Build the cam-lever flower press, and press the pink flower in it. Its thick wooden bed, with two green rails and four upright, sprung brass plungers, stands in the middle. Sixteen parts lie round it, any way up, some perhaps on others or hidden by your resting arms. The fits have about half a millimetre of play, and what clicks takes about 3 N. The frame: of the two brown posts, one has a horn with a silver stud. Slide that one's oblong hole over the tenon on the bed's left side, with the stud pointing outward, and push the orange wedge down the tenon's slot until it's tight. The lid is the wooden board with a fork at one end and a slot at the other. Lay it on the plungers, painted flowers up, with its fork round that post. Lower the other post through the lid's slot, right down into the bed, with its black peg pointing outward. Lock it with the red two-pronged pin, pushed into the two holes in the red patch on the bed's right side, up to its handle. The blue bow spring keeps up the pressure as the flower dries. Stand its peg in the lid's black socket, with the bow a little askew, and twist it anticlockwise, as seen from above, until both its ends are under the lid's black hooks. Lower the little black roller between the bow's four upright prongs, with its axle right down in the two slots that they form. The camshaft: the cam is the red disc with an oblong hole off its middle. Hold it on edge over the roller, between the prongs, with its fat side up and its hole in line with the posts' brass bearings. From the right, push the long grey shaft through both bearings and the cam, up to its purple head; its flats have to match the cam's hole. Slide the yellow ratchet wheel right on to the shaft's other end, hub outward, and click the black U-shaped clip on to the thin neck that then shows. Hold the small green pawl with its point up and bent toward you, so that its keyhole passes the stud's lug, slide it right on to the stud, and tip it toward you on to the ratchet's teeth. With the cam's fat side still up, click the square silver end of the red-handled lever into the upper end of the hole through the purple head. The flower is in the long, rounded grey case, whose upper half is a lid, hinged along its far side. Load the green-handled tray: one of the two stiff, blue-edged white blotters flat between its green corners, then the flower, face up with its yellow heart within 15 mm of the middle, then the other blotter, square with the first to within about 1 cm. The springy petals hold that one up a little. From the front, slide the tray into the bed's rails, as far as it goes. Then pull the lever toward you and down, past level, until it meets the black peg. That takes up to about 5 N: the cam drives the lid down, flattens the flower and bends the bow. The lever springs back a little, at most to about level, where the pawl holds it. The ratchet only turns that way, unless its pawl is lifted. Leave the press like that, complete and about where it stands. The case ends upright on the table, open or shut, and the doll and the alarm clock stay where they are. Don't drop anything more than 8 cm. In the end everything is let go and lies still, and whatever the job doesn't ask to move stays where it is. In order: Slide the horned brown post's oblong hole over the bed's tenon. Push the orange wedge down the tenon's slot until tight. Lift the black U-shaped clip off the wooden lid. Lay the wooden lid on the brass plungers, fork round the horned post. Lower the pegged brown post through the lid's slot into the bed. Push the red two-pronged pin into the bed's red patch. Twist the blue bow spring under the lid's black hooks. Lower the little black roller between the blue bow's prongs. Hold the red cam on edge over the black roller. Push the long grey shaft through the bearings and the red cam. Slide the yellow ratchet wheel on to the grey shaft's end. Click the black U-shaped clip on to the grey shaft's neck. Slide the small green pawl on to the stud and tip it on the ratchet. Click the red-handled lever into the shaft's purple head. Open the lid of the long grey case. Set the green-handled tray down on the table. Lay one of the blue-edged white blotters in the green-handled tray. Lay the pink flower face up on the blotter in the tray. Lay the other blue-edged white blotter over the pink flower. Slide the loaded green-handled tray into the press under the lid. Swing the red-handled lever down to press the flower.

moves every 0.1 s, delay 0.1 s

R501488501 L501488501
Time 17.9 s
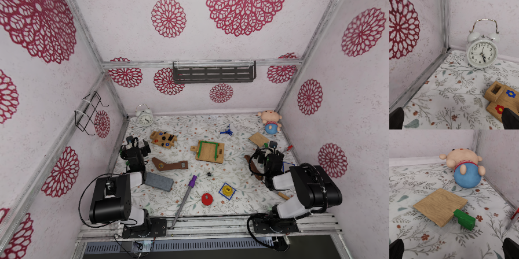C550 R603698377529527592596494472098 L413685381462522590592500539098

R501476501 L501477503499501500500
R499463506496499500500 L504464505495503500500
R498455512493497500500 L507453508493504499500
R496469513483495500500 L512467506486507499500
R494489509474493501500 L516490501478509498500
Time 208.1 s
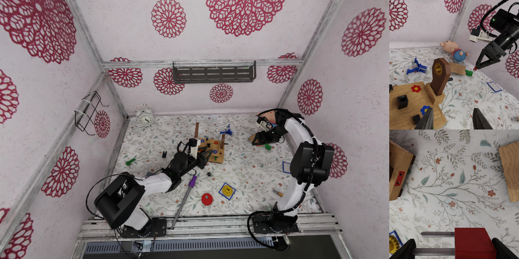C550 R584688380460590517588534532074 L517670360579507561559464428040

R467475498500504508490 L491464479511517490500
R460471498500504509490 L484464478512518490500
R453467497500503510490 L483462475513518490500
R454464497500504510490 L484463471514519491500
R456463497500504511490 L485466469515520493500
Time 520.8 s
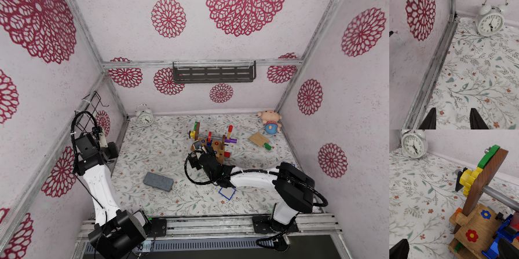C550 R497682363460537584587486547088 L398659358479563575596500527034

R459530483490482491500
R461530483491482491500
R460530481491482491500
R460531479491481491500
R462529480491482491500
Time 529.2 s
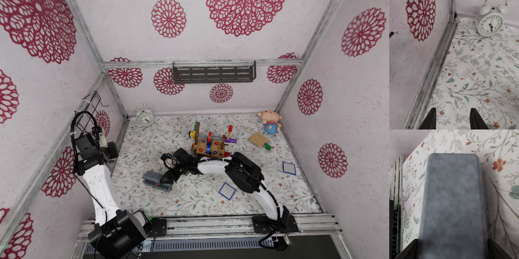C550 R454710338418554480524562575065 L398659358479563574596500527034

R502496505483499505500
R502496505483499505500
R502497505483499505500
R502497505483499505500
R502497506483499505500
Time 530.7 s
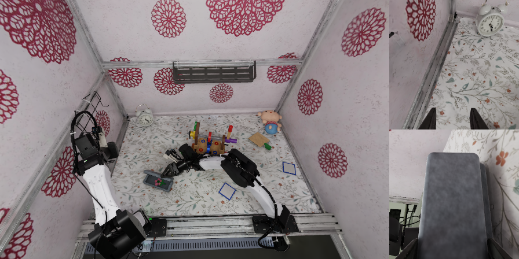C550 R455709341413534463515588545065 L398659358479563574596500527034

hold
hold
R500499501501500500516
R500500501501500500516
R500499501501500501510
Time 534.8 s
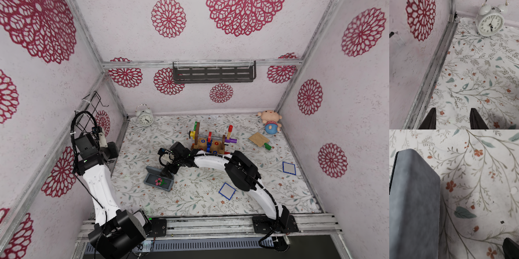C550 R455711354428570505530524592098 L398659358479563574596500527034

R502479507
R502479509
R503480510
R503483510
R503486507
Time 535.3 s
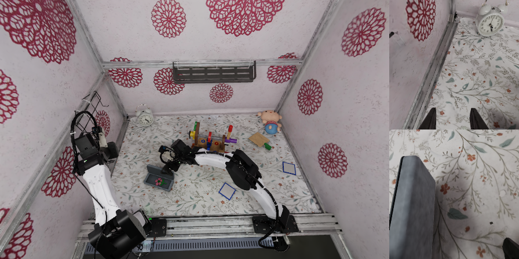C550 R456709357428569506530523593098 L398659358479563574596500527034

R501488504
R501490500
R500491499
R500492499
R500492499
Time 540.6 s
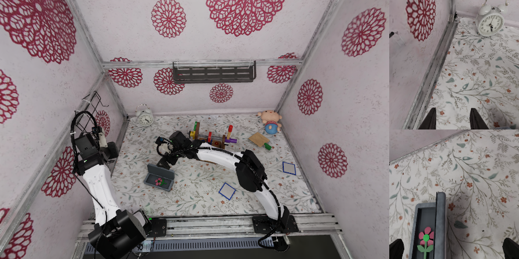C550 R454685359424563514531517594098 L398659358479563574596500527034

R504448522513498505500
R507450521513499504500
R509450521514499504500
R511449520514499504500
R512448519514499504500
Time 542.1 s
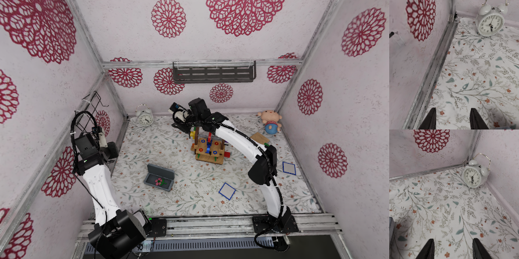C550 R474650388424549542541486590037 L398659358479563574596500527034

R520488522508504498500
R523488524508505498500
R525487525509505497500
R520488520508504497500
R524489523508505497500
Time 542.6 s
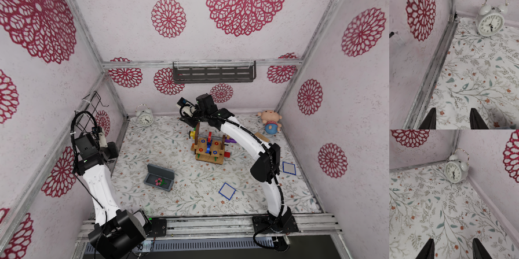C550 R484650398429549551547479586037 L398659358479563574596500527034

R527488524508506496500
R521488520508504497500
R525490521507505497500
R528492522506505496500
R523492518505504497500
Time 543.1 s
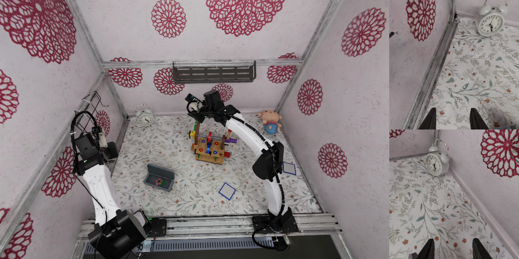C550 R494649407436550558552473581037 L398659358479563574596500527034

R526498519503504496500
R528502520502505496500
R521502515502503497500
R525507516500504497500
R527514516498504496500
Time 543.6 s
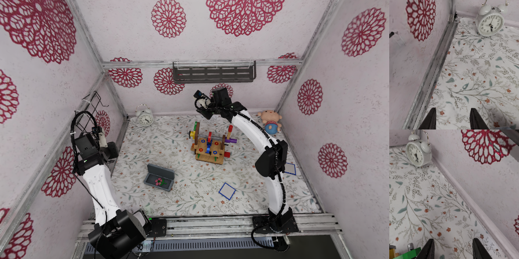C550 R506651414442552563558471577037 L398659358479563574596500527034

R521514513497503496500
R525519513496503496500
R526523514495503495500
R520522512495502496500
R524526513494503496500
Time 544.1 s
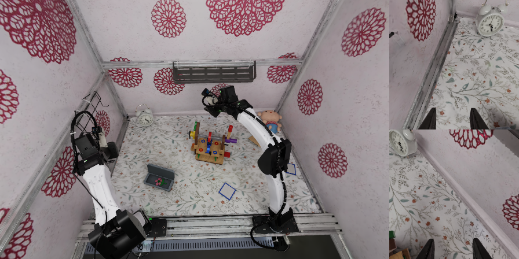C550 R518653419449556565562472573037 L398659358479563574596500527034

R526530514493503496500
R520529512494502496500
R524533512493502496500
R526538512491502496500
R520538510491501496500
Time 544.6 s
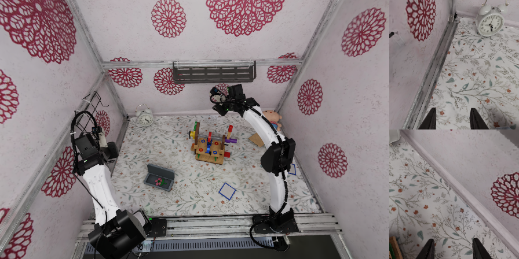C550 R530656423455560566567473570037 L398659358479563574596500527034

R524541511490502496500
R526543511490502496500
R520538509491501497500
R524539508491502498500
R527541508490503498500
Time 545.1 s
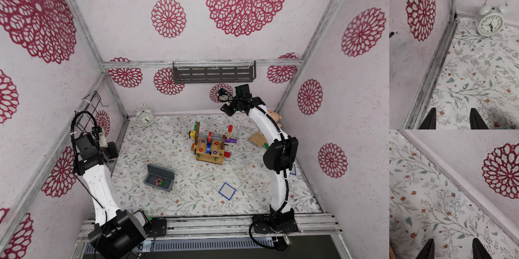C550 R542662426462566565571476566037 L398659358479563574596500527034

R521539506490501498500
R525539505490502497500
R527541504489502497500
R521538503491501497500
R525543501489501496500
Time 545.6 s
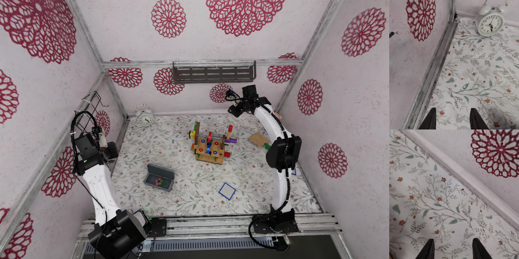C550 R555668427468571562575479562037 L398659358479563574596500527034

R527547499488502495500
R528547497487502495500
R532550494486502494500
R534552491485502493500
R535553489484502492500
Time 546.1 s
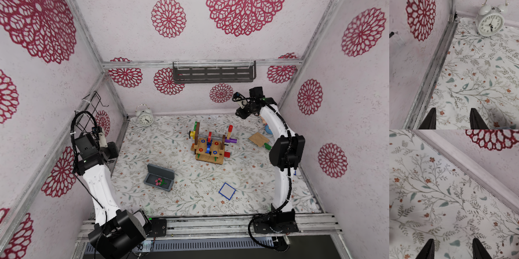C550 R568675426475578557578482560037 L398659358479563574596500527034

R525546491486501493500
R525545489486500493500
R527546486485500493500
R532548483484501493500
R526544486485500494500
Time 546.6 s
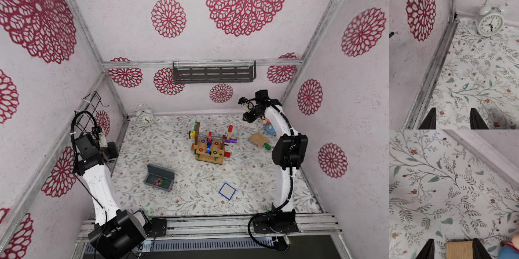C550 R580683422483586549579483558037 L398659358479563574596500527034

R527544483484500494500
R527544481484500494500
R531545477483500494500
R524540481485500496500
R525539478484500496500
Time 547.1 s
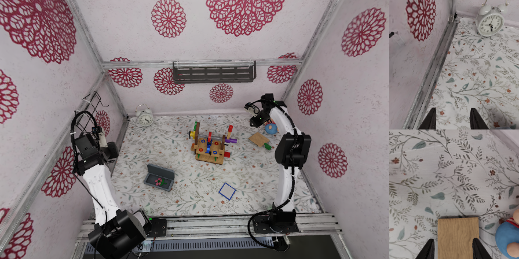C550 R592690416491592538581485557036 L398659358479563574596500527034

R526540475483499496500
R529543470481499496500
R522540475483499497500
R522539473482499497500
R520537472482499498500
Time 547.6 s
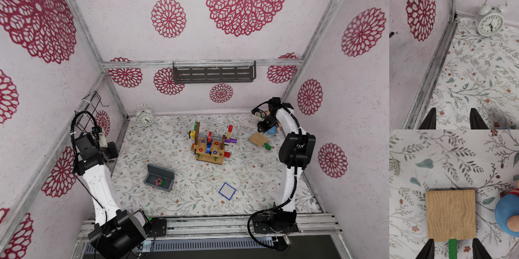C550 R604696409496596527582488555036 L398659358479563574596500527034

R519537470482498498500
R515536471482498499500
R512532476485498499500
R509529478486498500500
R507528480487497500500
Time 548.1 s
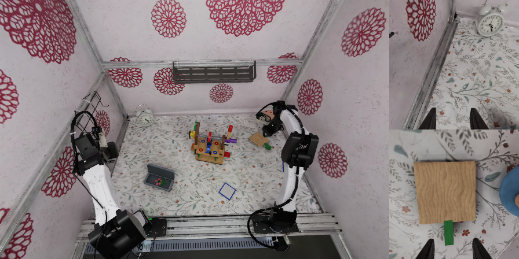C550 R610700402499599517583491555036 L398659358479563574596500527034

R505526481487497501500
R505526483488498501500
R504526483488498501500
R504526484488498501500
R503526483488498501500
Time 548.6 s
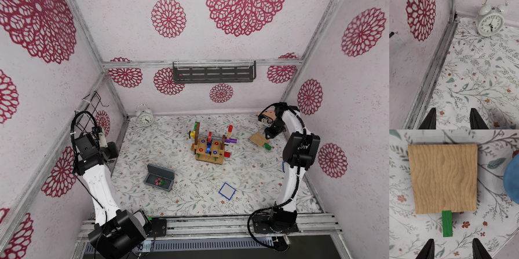C550 R613701399500599513583493555036 L398659358479563574596500527034

R502526484488498501500
R501524486489498501500
R499523488490497502500
R498523489491497502500
R498522490491497502500
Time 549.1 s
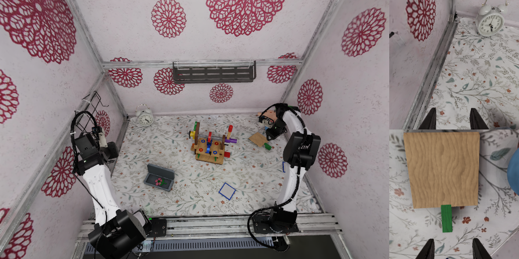C550 R615702398501599510583494556036 L398659358479563574596500527034

R497522490491498502500
R497521491492498502500
R497518492493498502500
R498510495496499501500
R498504497
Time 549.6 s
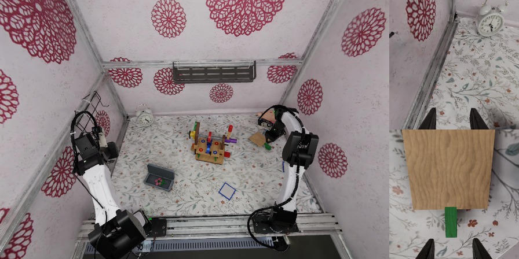C550 R614707396499600504582499557036 L398659358479563574596500527034

R499501498
hold
hold
hold
R500498501
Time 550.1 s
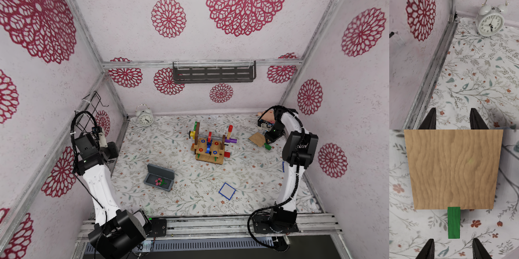C550 R614708395499600503582499557036 L398659358479563574596500527034

R500498501
R500498501
hold
R500498501
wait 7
R498508502
R497515503501499500500
R497519504
R498519504
R498516506
R498517504
R498514504
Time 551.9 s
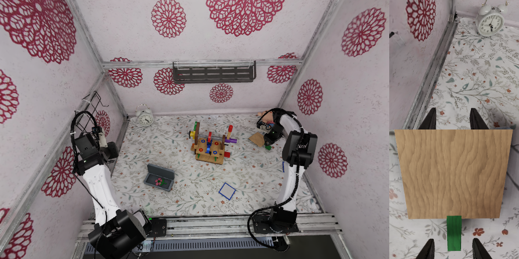C550 R614713395499600503582499557036 L398659358479563574596500527034

R498514503
R497515503
R497518501
R497519501
R497517501
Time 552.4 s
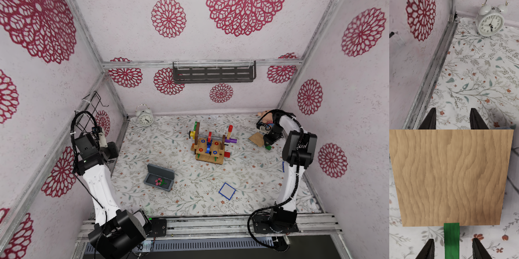C550 R614715395499600504582498557036 L398659358479563574596500527034

R497514501
R497513500
R497512500
R497512500
R497511500
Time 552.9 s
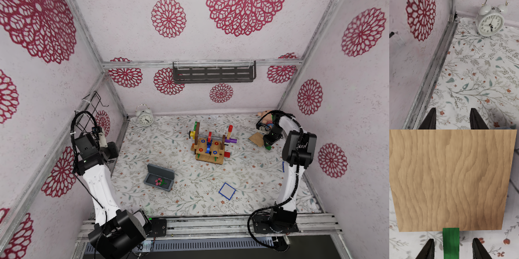C550 R614716396500600505582498557036 L398659358479563574596500527034

R497510499
R497506499
R498502500
hold
hold
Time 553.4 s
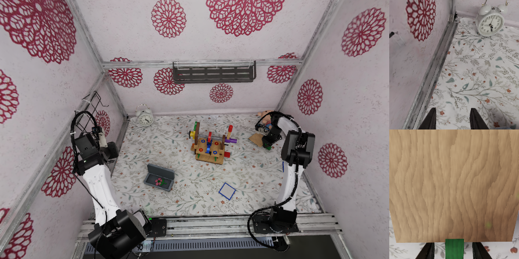C550 R614719396499600503582499558036 L398659358479563574596500527034

hold
R500500500500500501464
R500500500500500501464
R500500500500500501485
R500500500500500501485
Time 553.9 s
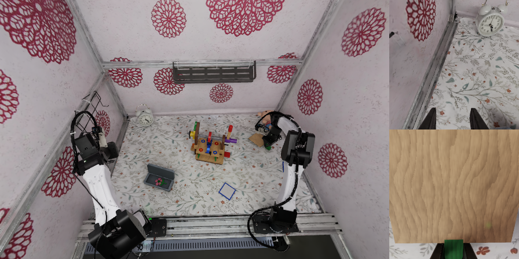C550 R613719396499600503582499558016 L398659358479563574596500527034

R500499500500500501485
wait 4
R499487500 L509501509503503498509
R497474500501501501490 L518501519506506496509
R492473504507502502490 L529502528509510493505
R487476507512503503490 L536503534511512490500
R485478508515504504490 L535502533512511490500
R482473514519505504490 L536500531512511489500
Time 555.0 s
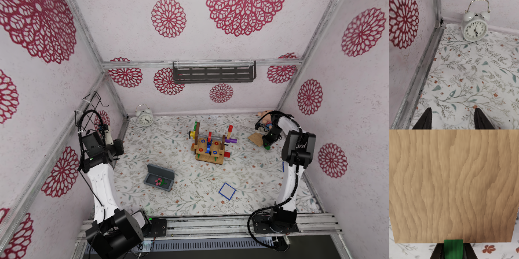C550 R610717394493600505583503556016 L406661366491558581598492518043

R479470520523506505490 L539497529513512489500
R479470521523506505490 L539496528512512489500
R478468522524507506490 L542497525511513488500
R479466523524508506490 L544497523511514487500
R480465522523508506490 L543497519510514488500
